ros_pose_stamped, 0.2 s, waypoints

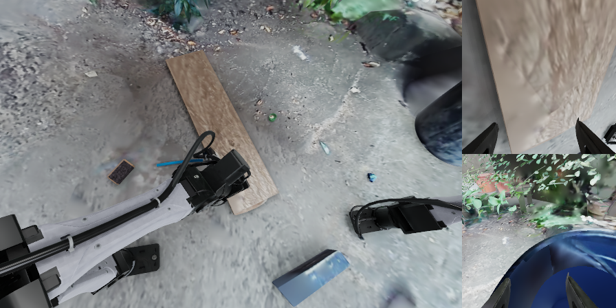R 248 -719 420, 97 15 -19, 15 -99 -6, 55. L 161 71 53, 12 -41 -90, 26 -86 43, 77. Camera 60 134 632, 33 -12 -93, -15 -99 8
right_pose: {position: {x: 0.2483, y: -0.7194, z: 0.4203}, orientation: {x: -0.771, y: -0.036, z: -0.632, w: 0.071}}
right_gripper: {position: 0.0549}
left_pose: {position: {x: 0.1608, y: 0.0706, z: 0.0531}, orientation: {x: 0.965, y: 0.142, z: 0.033, w: 0.218}}
left_gripper: {position: 0.0774}

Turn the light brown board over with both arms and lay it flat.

right_pose: {position: {x: 0.2664, y: -0.6869, z: 0.4215}, orientation: {x: -0.768, y: -0.084, z: -0.631, w: 0.073}}
right_gripper: {position: 0.0606}
left_pose: {position: {x: 0.1562, y: 0.0778, z: 0.0297}, orientation: {x: 0.971, y: 0.145, z: 0.019, w: 0.189}}
left_gripper: {position: 0.0779}
